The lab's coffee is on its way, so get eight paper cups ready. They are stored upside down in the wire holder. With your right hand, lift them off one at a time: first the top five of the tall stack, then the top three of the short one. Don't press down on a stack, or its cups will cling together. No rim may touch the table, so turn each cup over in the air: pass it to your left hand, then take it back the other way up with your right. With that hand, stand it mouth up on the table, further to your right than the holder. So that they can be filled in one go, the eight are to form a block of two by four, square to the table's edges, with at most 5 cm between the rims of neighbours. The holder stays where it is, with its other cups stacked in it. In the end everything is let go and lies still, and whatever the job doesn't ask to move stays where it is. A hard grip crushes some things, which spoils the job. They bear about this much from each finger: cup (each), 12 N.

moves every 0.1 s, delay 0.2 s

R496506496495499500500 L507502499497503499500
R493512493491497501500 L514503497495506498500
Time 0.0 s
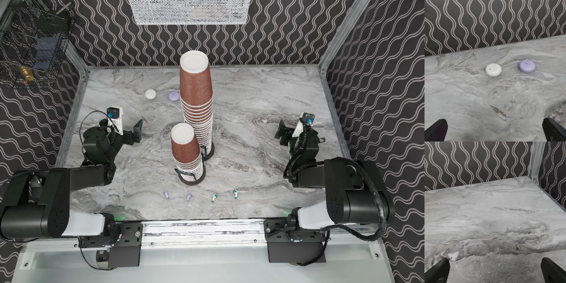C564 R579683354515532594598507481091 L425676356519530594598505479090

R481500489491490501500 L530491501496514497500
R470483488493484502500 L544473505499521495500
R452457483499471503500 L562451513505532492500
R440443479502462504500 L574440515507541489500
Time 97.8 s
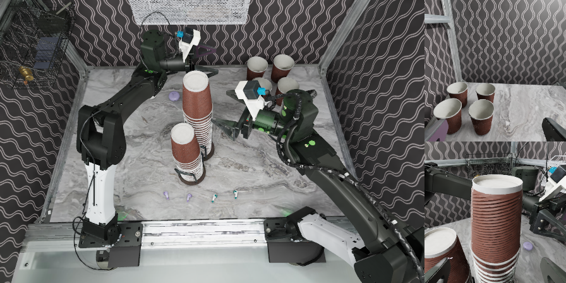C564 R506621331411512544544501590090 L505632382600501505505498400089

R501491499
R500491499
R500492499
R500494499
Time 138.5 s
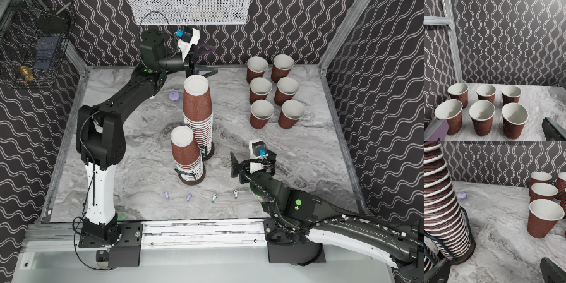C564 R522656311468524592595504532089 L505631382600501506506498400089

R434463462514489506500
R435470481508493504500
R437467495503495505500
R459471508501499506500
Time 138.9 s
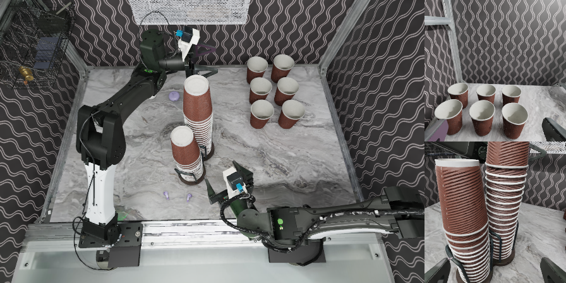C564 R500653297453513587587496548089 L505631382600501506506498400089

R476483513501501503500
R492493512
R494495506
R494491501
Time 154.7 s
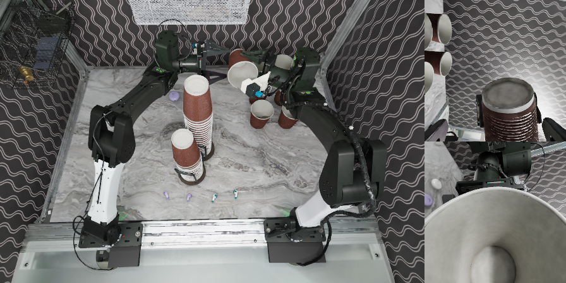C564 R529630374417507555510404527075 L511636383600504506503401510089

R563531469469542532500 L493482493567502501500
R557538468468544533500 L494484493567502501500
R556545467466546533500 L493484493568502501500
R555549466466546532500 L492484493568502501500
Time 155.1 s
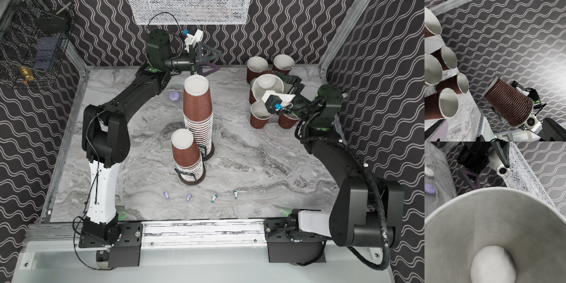C564 R547640360441508580547423542075 L508635383600503507506411455089

R555552464466547532500 L491483494568502501500
R555554464467547531500 L490483494564502501500
R554557463468546531500 L489483495560501500500
R554556471472544531500 L489484496549501500500
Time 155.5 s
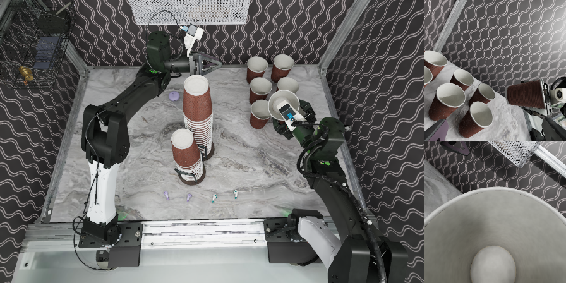C564 R560650347473520594581452533075 L508635383600503506506452413089

R555555477476543531500 L490485496541500500500
R551559492482539528500 L491485497528500500500
R544559504488534525500 L492486496518500499500
R527559509493521515500 L492485497511500499500
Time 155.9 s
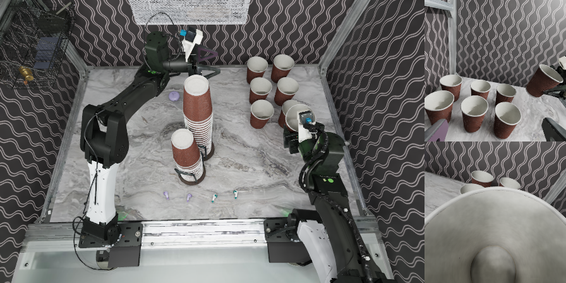C564 R574662339502537593598483505075 L507635383600502506506488401089

R515552510499510506500 L492486497507500499500
R508535507503505501500 L492485497506500499500
R507520507506504499500 L493485496505500499500
R508507508506503499500 L494487497504500499500
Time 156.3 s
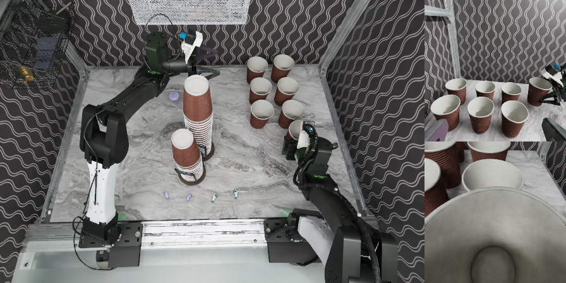C564 R579688338509554584600495493075 L506634383600502506506495400089

R507505506504503499500 L497491497
R506506503502503499500 L499498499
R504510500499503499500 L500503500
R504510498498503500500 L501504501
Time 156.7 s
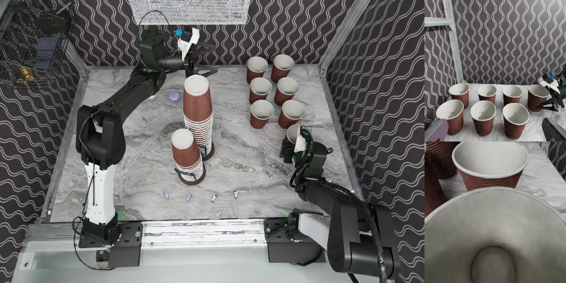C564 R579691339509552585600495492075 L505630382600501506506499400089

R505505500 L500504501
R505503501500503499515 L500503501
R504502501500502499515 L500503501
R504503501500502499510 L501502501
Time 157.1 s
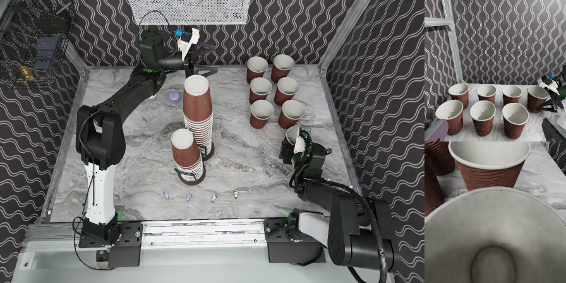C564 R579693338509553584600496492080 L505630382600501506506499400089

R504504500 L501502501
R504503500 L500502501
R503502500 L500502501
R502500500 L500502501
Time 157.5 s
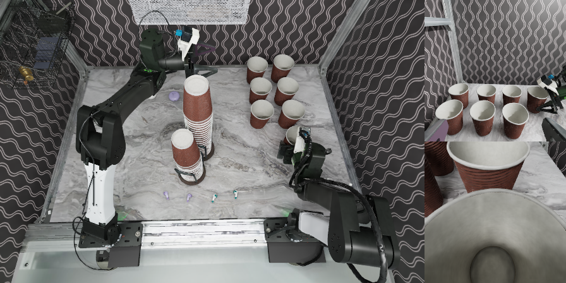C564 R580694339510553584599495491089 L505630382600501506506499400089

L500502501
L500502501
L500502501
L500502501
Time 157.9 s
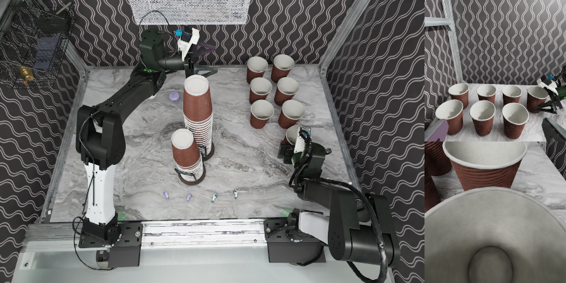C564 R580693339511553584599495490089 L505630382600501506506499400089

L500502501
hold
L500502501
L500502501
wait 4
R499506493496501501500
R498512485491501501500
R496511476489501501500
R494508470488501501500
R494501464489502501500
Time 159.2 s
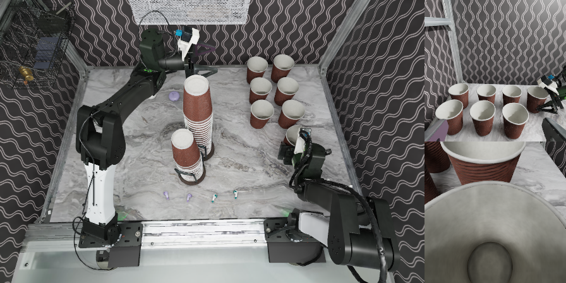C564 R580694336512555582599495489089 L505630382600501506506499400089

R495497459489503501500
R495490455489505501500
R497486453489508500500
R490473463492508500500
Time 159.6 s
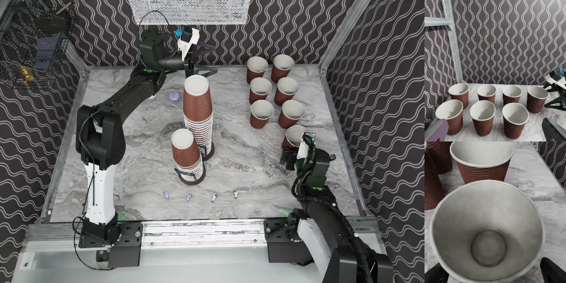C564 R580686328515554583599495486090 L505630382600501506506499400089

R484459473497509498500
R470459484502505500500
R465461491507503501500
R458462494513501504500
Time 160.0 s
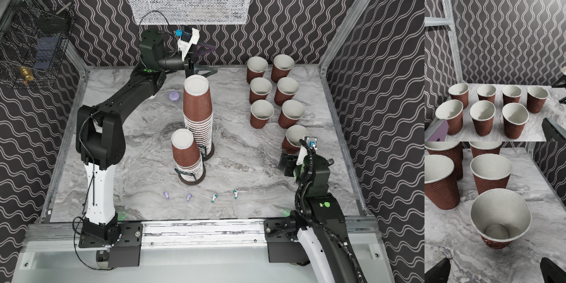C564 R570673321513552584599495488090 L505630382600501506506499400089

R451459497517499506500
R438457493520494508500
R430454491522490510500
R425453486523487511500
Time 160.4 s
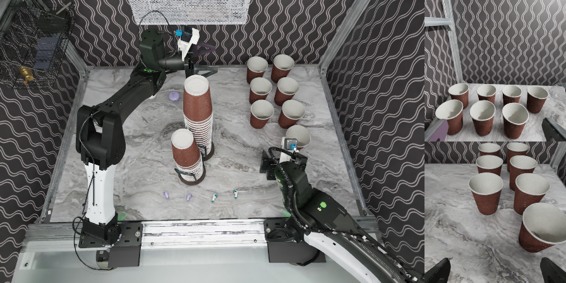C564 R549666317498544590600499503090 L505630382600501506506499400089

R423452483523485511500
R424454480521485511500
R426456479520484511500
R429460478517486510500
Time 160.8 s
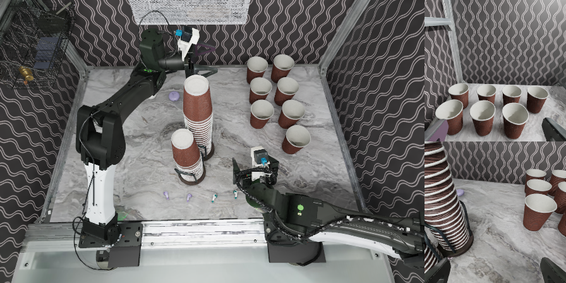C564 R522658310473527592596501528090 L505630382600501506506499400089

R430463477515486510500
R437470480511489508500
R444470484508491507500
R460474492505496506500
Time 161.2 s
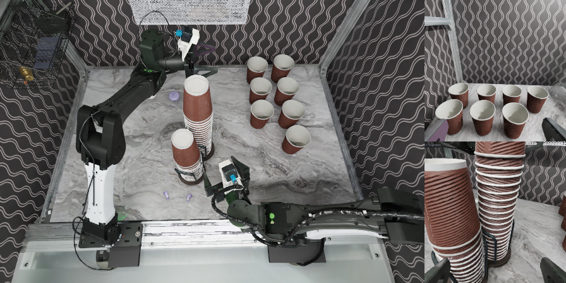C564 R500656302457515589590496544090 L505631382600501506506499400089

R472483497503498503500
R484490498
R490492498
R493491498
